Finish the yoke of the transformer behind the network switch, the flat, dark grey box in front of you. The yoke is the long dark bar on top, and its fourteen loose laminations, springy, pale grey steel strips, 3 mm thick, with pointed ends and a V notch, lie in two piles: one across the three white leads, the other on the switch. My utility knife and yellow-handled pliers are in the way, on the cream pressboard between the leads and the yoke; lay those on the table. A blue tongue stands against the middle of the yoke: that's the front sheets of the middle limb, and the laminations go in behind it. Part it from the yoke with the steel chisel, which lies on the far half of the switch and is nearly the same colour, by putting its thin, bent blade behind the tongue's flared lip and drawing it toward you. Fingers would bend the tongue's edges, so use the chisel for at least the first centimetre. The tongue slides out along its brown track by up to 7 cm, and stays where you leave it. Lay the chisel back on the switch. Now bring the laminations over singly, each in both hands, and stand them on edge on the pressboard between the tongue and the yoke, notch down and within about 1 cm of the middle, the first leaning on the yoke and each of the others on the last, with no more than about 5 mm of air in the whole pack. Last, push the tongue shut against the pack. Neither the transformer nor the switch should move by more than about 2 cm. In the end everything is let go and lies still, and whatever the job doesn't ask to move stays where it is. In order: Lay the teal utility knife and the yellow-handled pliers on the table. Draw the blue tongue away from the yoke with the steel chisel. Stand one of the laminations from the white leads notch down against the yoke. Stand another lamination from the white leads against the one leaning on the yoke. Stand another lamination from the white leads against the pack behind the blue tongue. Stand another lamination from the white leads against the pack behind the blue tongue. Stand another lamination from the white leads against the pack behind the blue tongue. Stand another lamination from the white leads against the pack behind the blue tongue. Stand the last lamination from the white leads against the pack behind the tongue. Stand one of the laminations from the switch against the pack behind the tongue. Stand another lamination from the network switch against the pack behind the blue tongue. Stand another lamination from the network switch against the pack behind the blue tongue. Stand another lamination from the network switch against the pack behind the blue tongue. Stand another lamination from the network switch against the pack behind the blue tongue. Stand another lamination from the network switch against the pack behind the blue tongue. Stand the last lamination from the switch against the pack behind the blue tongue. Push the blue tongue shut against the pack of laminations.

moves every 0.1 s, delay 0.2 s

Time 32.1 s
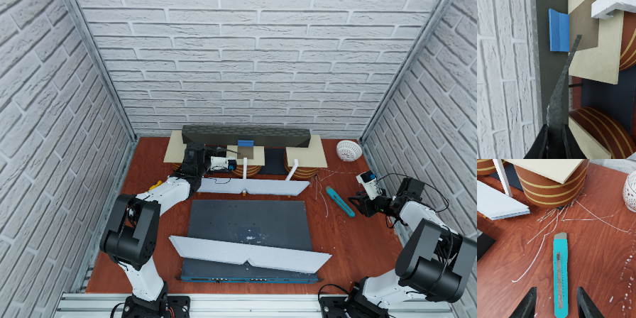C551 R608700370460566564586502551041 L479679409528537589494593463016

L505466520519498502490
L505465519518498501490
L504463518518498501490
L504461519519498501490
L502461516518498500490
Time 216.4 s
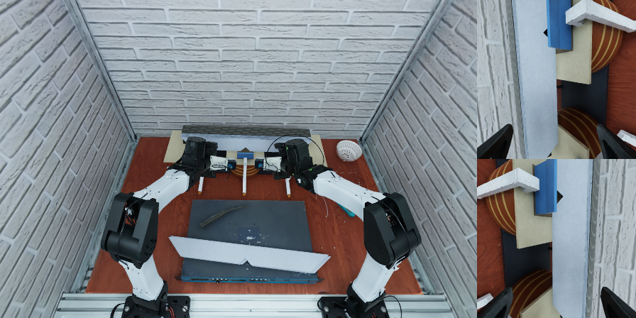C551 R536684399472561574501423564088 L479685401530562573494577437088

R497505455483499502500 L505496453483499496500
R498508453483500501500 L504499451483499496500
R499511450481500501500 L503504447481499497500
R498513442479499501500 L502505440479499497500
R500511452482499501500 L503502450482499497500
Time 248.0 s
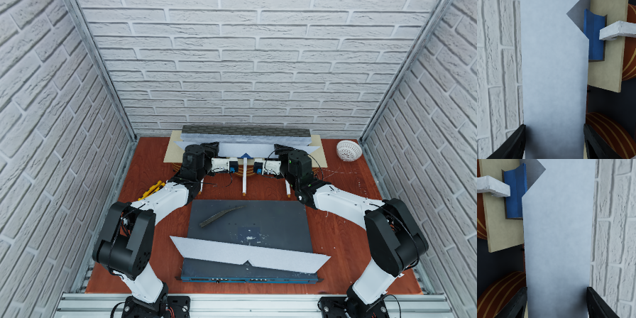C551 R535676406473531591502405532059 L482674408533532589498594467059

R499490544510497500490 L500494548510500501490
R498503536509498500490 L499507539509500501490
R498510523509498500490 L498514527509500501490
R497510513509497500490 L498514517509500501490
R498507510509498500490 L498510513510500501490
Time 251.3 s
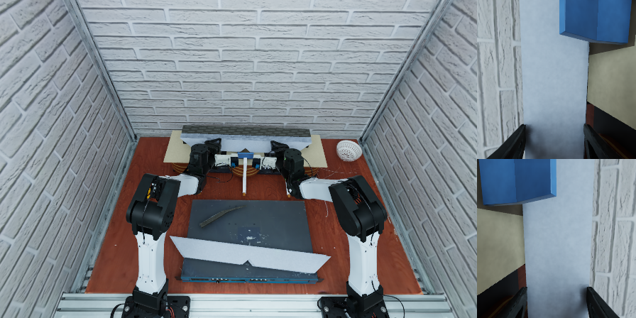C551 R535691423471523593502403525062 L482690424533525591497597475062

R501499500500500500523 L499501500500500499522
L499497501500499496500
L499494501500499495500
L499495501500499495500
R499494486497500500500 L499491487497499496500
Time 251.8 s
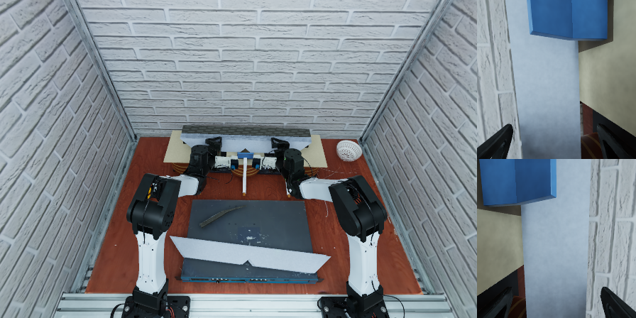C551 R535691423471523593501403525088 L482691424533526591493597475088

R499490472495500500500 L500487473494499497500
R500486465487500501500 L500482466487500498500
R499479465481500502500 L502469467483500498500
R497480465476501503500 L502467468479499499500
R498490463472501502500 L504477464475500500500
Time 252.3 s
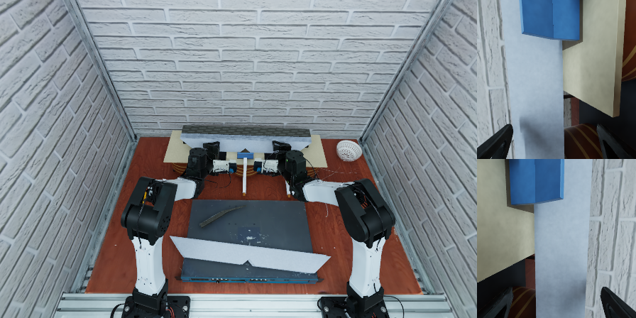C551 R536688415471530591501405532088 L480690417532534588496594465088

R498502456470501501500 L504489456472501501500
R498510448469501501500 L503499447471501501500
R498513451474500500500 L502502451475501501500
R498511450476500501500 L503501449478501500500
R499508449478501501500 L503498448480501500500
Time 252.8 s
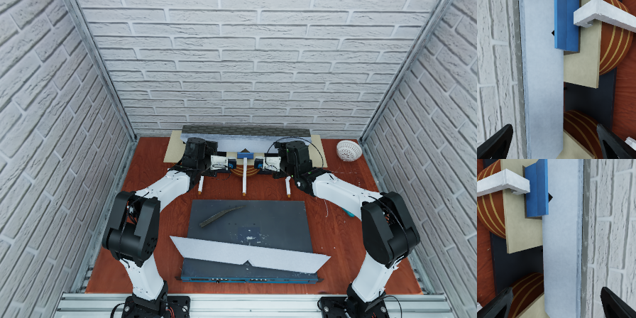C551 R535683401471556577502419559088 L479685403531559574496579439088

R499505446478501501500 L503495444481501500500
R499502458484501501500 L503494456486501500500
R500504456484501501500 L503498454485502500500
R500506453482501501500 L502503450482501500500
R500507446480501501500 L501504442480502500500
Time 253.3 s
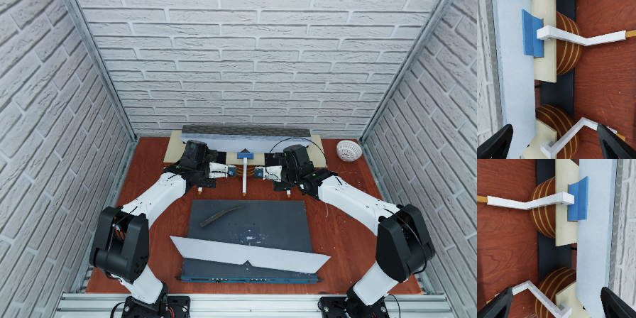C551 R535684388470568567502431572088 L479684390531570565497569427088

R500505456484501501500 L502500452484502500500
R501506454483501501500 L501500451484502500500
R502509451481501500500 L501502448482501500500
R502510443479501500500 L501502441480501500500
R502507454483501500500 L501499451485501499500
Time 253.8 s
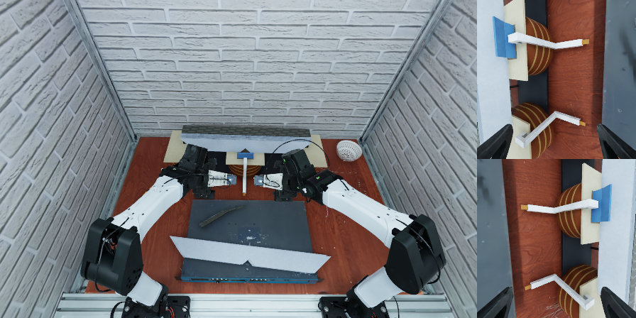C551 R534684374470578555503444582088 L479686376531581551496554416088

R503508453483502500500 L500501450485502500500
R504511450481502500500 L499505447483502500500
R504513443479501500500 L500507440481502500500
R505511451483501500500 L500504450484502500500
R506514451483502499493 L501505451485502500493
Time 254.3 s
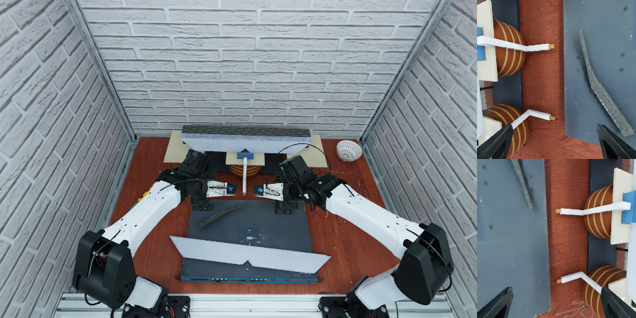C551 R532685357468586539504460591088 L480687360531588535496538408088

R506517449483502499493 L501509450485502500493
R506521443481502500495 L502512444483503500500
R507516454484502500500 L501508453486502499500
R507517455485503500488 L501509456488502499488
R507519455486503500488 L502512456489503499488
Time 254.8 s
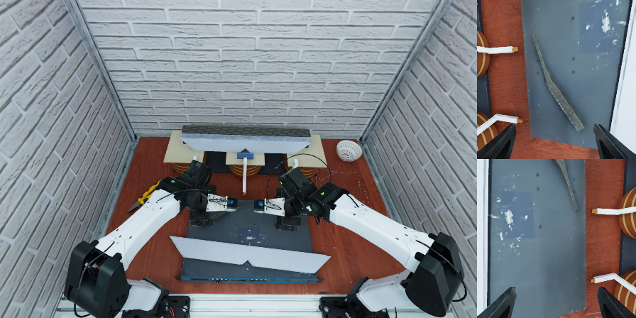C551 R533689343467591527505473596082 L481691347531592523495526403081

R507525447485503500493 L503517451488504499493
R507519458488503500500 L503511460490503499500
R506518460488504501500 L503511462490503499500
R506519463489504501500 L504512464491503498500
R506521460488504501500 L503514462491503498500
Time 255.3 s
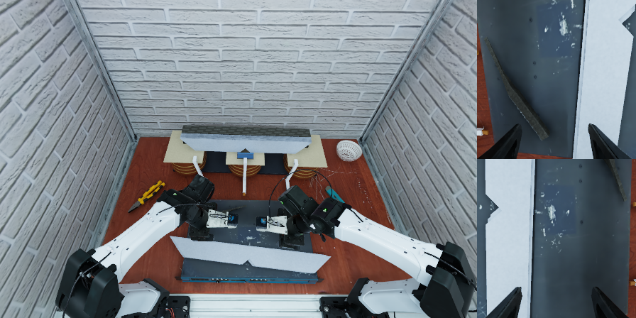C551 R534695330466593518507484598070 L482697335532594513493516402070

R505519464490503501500 L503512466492503498500
R504512474492503501500 L503504476495502498500
R503513482494503501500 L503505482496502498500
R503514486495502500500 L502507485497501498500
R504516487495501499500 L501509486497502499500
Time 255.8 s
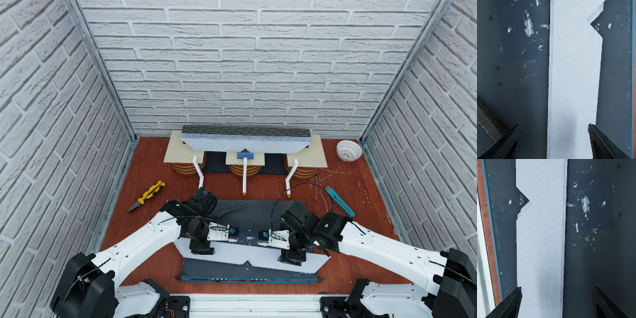C551 R535702320465593511510492599070 L482703326533594505491509401070

R504514487496501499500 L502507487497502499500
R504513489496501499500 L502505489498502498500
R504513488496501499500 L502505488497502499500
R504512489496500499500 L501507487497502499500
R504513488496500499500 L502506488497502499500
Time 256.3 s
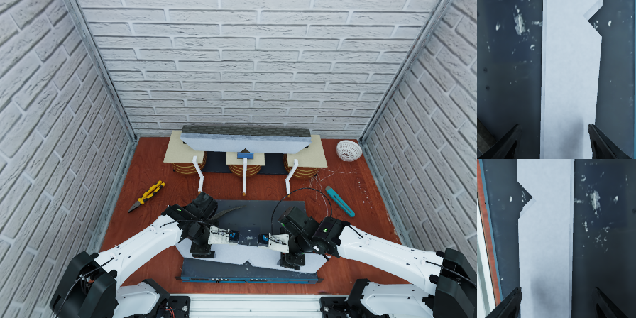C551 R535706319465593510511494599070 L483707325533594505491508401070

R504510489496500499500 L501504488497502499500
R504508490496500498500 L501501489497502499500
R504505491496500498500 L501499490497502500500
R505505491496500498500 L500499490497502500500
R505506491496500498500 L500499489497502500500
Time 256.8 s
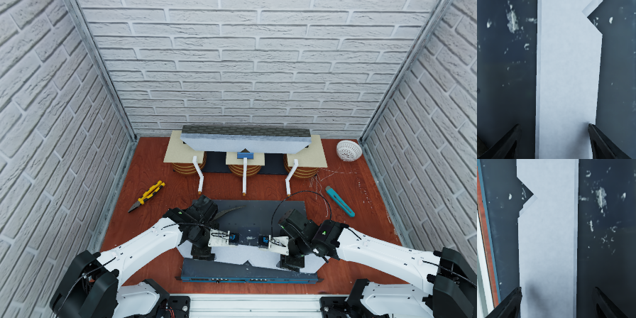C551 R535707318464593510511494599070 L483709324534594505491508401070

R505505490496500498500 L499499489497502500500
R505505491497500498500 L499499490497502500500
R505504493497500498500 L498499492497501500500
R504503496 L498499495
R502501498 L499499497
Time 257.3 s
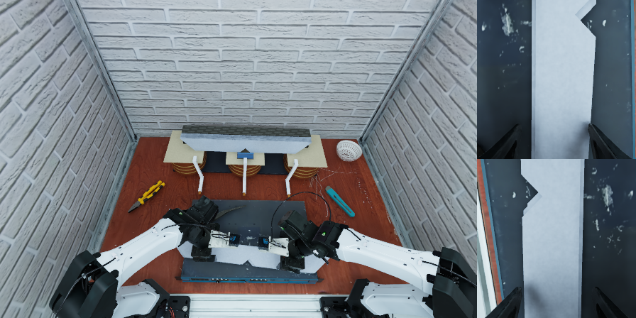C551 R535708316465593507511497599070 L483709322535594502490506401069

hold
hold
hold
hold
R501502499500500499500 L500503500500501501500
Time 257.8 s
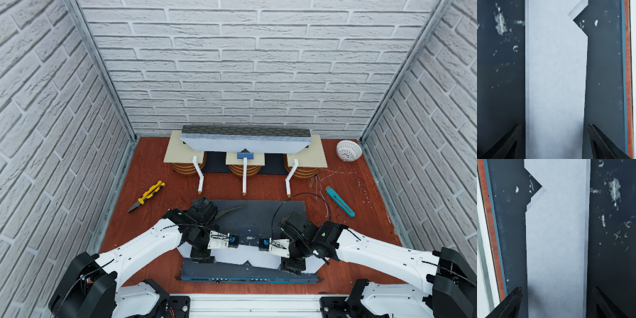C551 R536709316466594506511498599070 L483709322534594501490505401069

R502505499499500498500 L499505499498500502500
R502505499 L499505499
R501507499498500497500 L498508499497500503500
R501509499497500496500 L498510498496500504500
R501509499497500496500 L498510498496500504500
R501506500498500497500 L499508499497500503500
R500502500 L499505500
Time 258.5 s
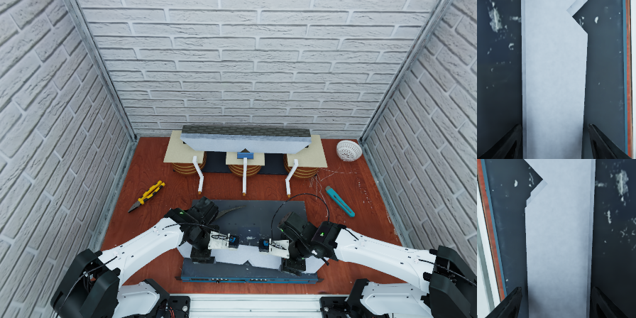C551 R537711315469595504511500599070 L483711321532595498490501401069

R499501501 L499503500
L499503500
L499503500
L499503501
hold
hold
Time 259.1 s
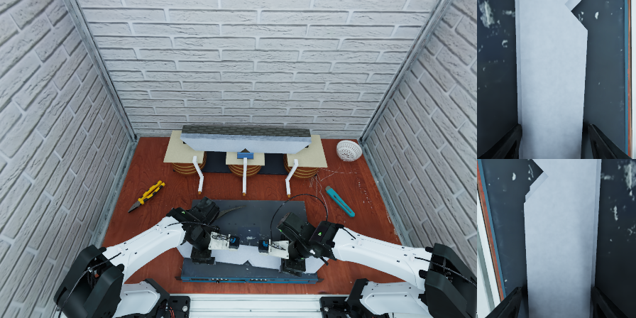C551 R537711315469595503511500599070 L483712321532595497490500401069

hold
hold
hold
hold
hold
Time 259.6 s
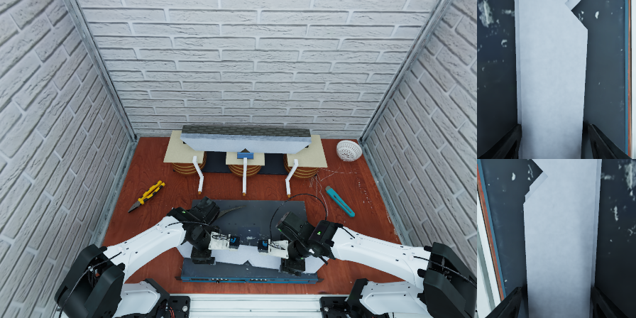C551 R537711315470595503511501599070 L483712321531595496490500401069

hold
R499500501501500501473 L500501501501500500473
R499500501501500501473 L500501501501500500473
R500500499500499500484 L499500499500500500484
R500500499500499500484 L499501498500500500484
R500501499500499500484 L499501498500500500484
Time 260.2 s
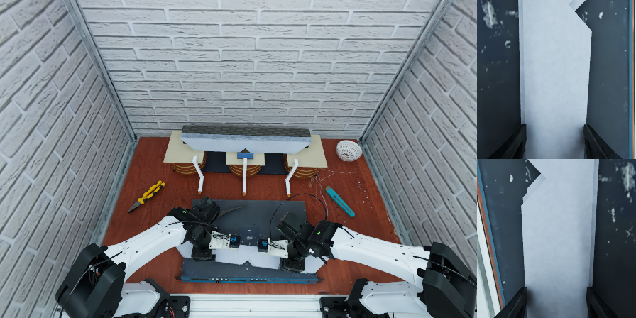C551 R536711316470595504511500599059 L483712322532595498490501401059

R500488496 L499488495
R500476493 L498476492
R499467485 L498467485
R499460481 L498460481
R501470485 L499469485
R502481492 L500480491
R503490498 L501489498
R503493500 L502491501
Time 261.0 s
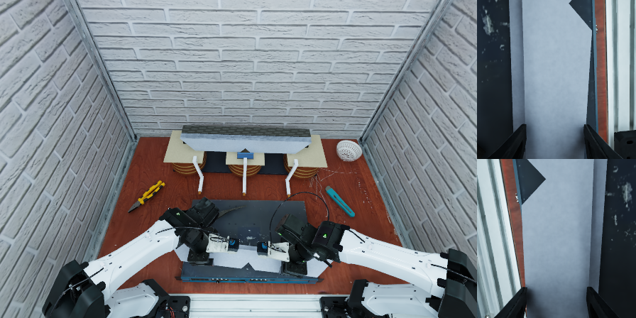C551 R535703310469595502511501599059 L482703316530595497490500400059

R502492501 L502491501
R502492501 L502491501
R502493501 L502492501
R501495501 L502494501
R501497501 L502496501
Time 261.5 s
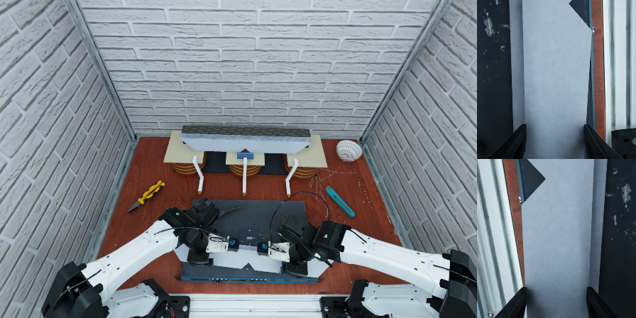C551 R535701310469595503511501599059 L482701316531595497490500400059

L501498501
hold
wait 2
R498493514506499500490 L499492512506500500490
R497485527512498499490 L497485523511499499490
R496481535515498499490 L495480530515498499490
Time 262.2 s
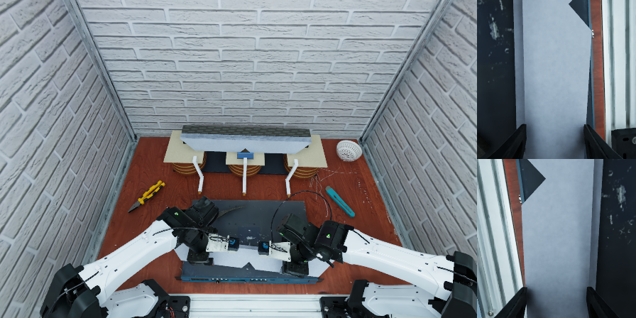C551 R536700310470595504511499599059 L482700316531595498490501400059

R494480541518496499490 L493479534517498499490
R494482544519496498490 L492479537518497500490
R494483544518496497490 L493481537518497500490
R494482546520496497490 L493480540520497500490
R495482548521496497490 L493480541521498500490
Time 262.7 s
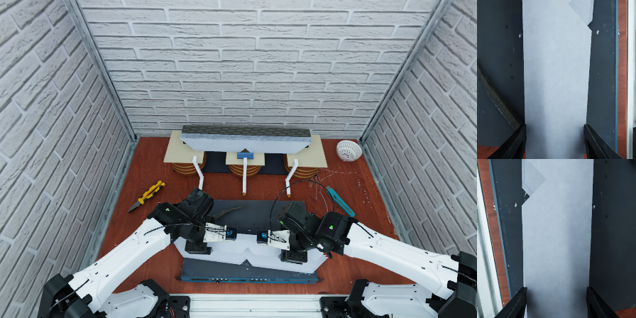C551 R534692323470593521508481598059 L480692327533593516493520402059

R495484544520496498490 L494482539520498501490
R496483547521497498490 L495481542521498501490
R497483549523497498490 L495481545523498501490
R497486542520498498490 L496484539520499501490
R498486545522498497490 L496484543523499501490
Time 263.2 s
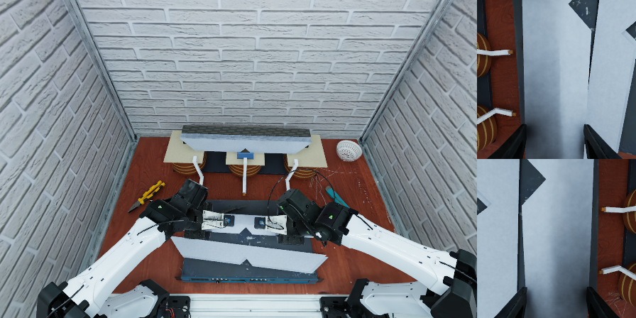C551 R533686337470587539505460592059 L479685339534587537497541409059

R498485548524499497490 L497484546525499501490
R498489540520499497490 L497488539521499501490
R499490542522499497490 L498489541522499501490
R500490546524499498490 L498489545524499502490
R500495538519499498490 L498493537519500502490
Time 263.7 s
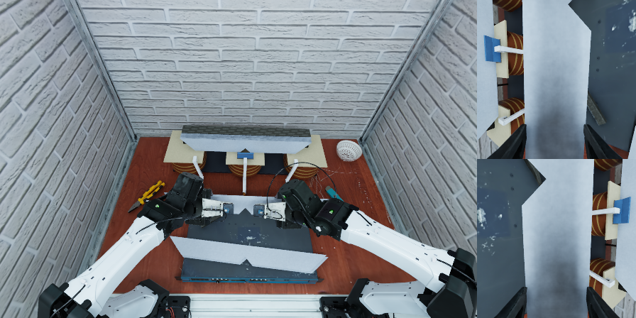C551 R532679352470574560503437578059 L479679354534573559498563422059

R499492541521500498490 L499492542521499502490
R499489545524500498490 L498490545524499502490
R500493537520500498490 L498494537520499502490
R499490540522500498490 L498491541522499501490
R500485544525500498490 L498487545525499501490
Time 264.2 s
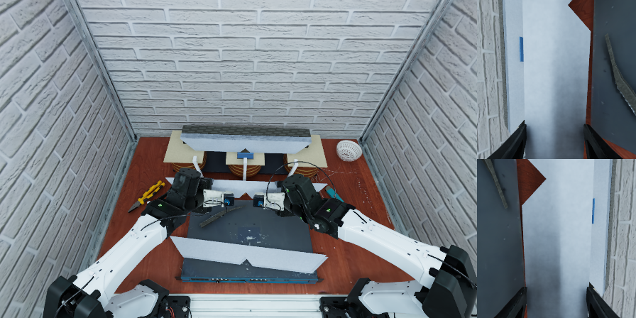C551 R533677365471559575502422562059 L479676366534559574499579438059

R500488537521500498490 L498490538521499502490
R500488540521499498490 L499489540521499501490
R500485543522499498490 L498486543523499501490
R500486542522499499490 L497488542522499501490
R499489544520499499490 L498490544520499501490
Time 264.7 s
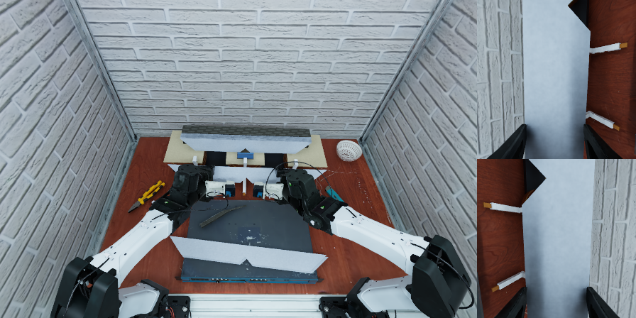C551 R533673379472542586501410544059 L479672380534541585499590457059

R500488546518498499490 L498489545519500502490
R500487550518498499490 L499488550518500501490
R499484539516498499490 L498485540516500502490
R498482539514498500490 L498483540514500502490
R499484541511498500490 L497485541512500502490
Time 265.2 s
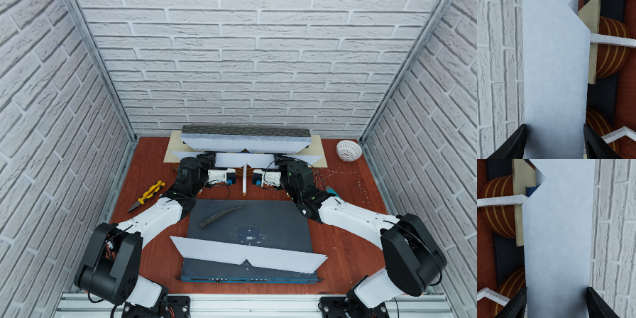C551 R534674394473530591501405531059 L480673395534529589500595469059

R499488549510499499490 L497489549510499502490
R500493538507498499490 L498495537508500502490
R499500536506498500490 L498501536506500502490
R500503538505498500490 L498505538505500502490
R499506545505498500490 L498507545505500502490
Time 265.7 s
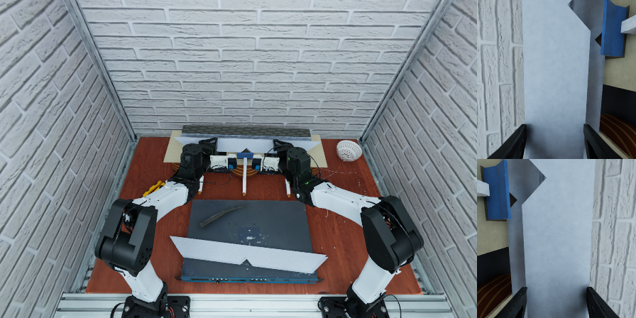C551 R534672407473525593501404527059 L480671408533524591500597474059

R500519536504498500490 L498521536505500502490
R499527523504497500490 L498528523505501502490
R499527513504498500490 L497529514505500502490
R499524510505498500490 L496526510505500502490
R500521507505498500490 L496522507505500502490
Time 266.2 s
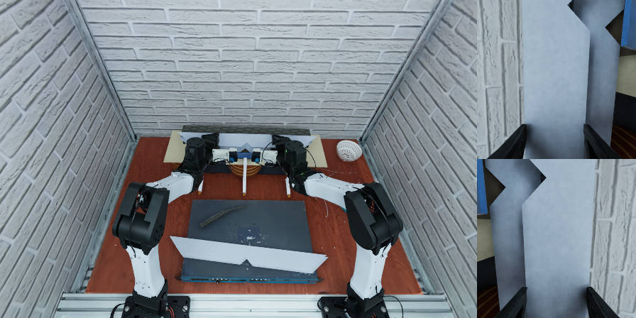C551 R534680419474525593501404527059 L481679420533525591500597474059

R501520505504498500490 L496522505505500502490
R501520504504498500490 L496521504504500502490
R501518503503498500490 L496520503504500502490
R501515503503498500490 L496516502503501502490
R501514503503498500490 L496515502503500502490
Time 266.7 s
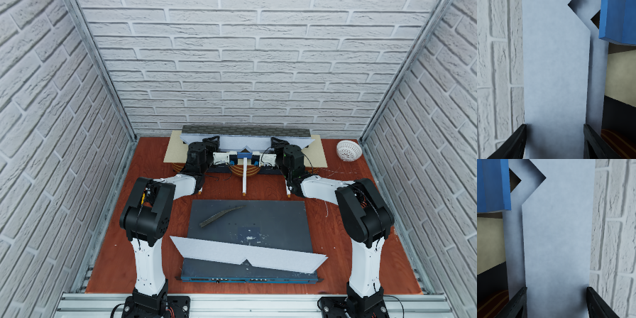C551 R535686421474524593500403525059 L481685422533523592500597476058

R501514504503499500490 L496515503503500502490
R501516505 L496517504503500502490
R501517505 L496519505
R501514504 L496516504
R501510503 L496512503
